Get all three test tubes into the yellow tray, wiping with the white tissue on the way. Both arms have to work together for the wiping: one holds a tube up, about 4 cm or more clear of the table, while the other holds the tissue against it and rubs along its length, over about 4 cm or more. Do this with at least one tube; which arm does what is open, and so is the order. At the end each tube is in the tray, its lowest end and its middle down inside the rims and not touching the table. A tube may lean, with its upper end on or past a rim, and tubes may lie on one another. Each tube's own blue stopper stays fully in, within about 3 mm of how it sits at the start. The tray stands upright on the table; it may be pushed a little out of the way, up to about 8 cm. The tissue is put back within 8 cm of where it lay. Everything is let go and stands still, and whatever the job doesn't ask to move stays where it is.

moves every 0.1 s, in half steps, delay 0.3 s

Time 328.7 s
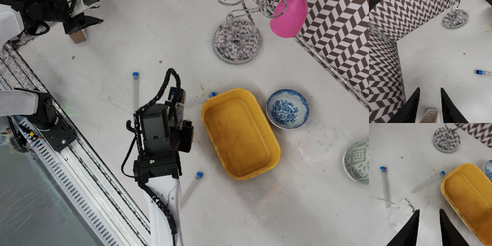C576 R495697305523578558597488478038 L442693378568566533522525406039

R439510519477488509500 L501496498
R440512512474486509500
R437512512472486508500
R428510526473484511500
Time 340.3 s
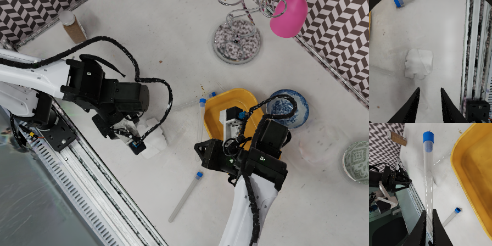C576 R508690284440570538574567494012 L462704297515597478420499440039

R500506500
R500506500
R500504500
R500506500
R500506500
R500504500
R500504500
R500504500
R501504498
R500504500
R500504500
R501504498
R501504498 L508528491500504500500
R500504500 L514552483500508500500
R500504500 L519568477500508500500
R500504500 L521568481500506500500
R500504500 L522556487
R500504500 L521544491
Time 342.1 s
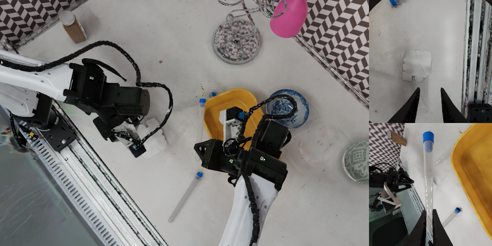C576 R508690284440570538574567494012 L462710295513597478418498442039

R498504499 L518528494
L514526496
L511524496
L505528497
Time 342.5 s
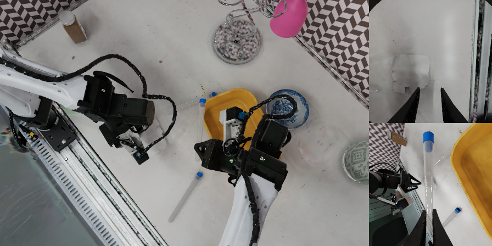C576 R508691284440570538574567493012 L463717293513597478417499444039

L503528497
L503526497500500503500
L503526497
L503526497
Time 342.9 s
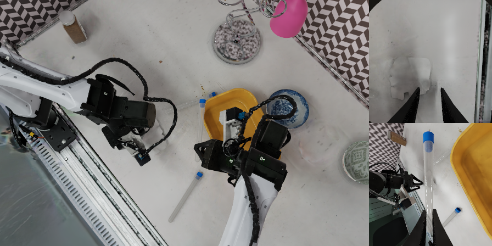C576 R508691284440570538574567493012 L464720292514596478417500444039

L501520498
L503514500
L503510500
L500510500
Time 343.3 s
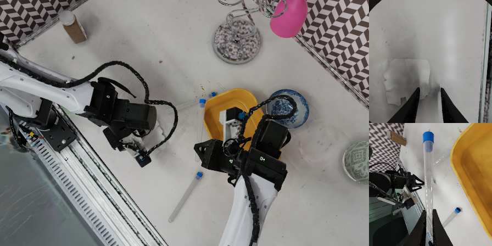C576 R508691284440570538574567493012 L464723292514596478417499444039

L500510500
L497510500
L497508500
L497508500
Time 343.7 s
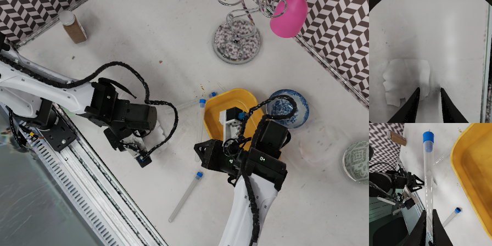C576 R508691284440570538574567493012 L465723292515596478417500444039

L497508500
L497506500500500503468
L497506500500500503468
L490506499499502504485
